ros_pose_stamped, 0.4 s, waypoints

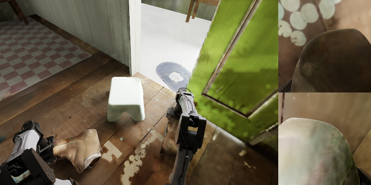R 411 -321 67, 0 -2 -100, -36 -93 2, 91. L 185 411 80, -3 7 -100, 89 46 1, 92. Camera -47 -63 859, 67 -1 -75, 0 -100 1
right_pose: {position: {x: 0.4111, y: -0.3213, z: 0.0674}, orientation: {x: 0.983, y: -0.184, z: -0.001, w: 0.010}}
right_gripper: {position: 0.0915}
left_pose: {position: {x: 0.1846, y: 0.4108, z: 0.0803}, orientation: {x: -0.517, y: -0.855, z: -0.024, w: 0.032}}
left_gripper: {position: 0.0919}

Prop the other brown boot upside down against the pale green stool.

right_pose: {position: {x: 0.4137, y: -0.3193, z: 0.0716}, orientation: {x: 0.983, y: -0.181, z: 0.015, w: 0.004}}
right_gripper: {position: 0.0920}
left_pose: {position: {x: 0.1865, y: 0.4110, z: 0.0804}, orientation: {x: -0.518, y: -0.854, z: -0.026, w: 0.029}}
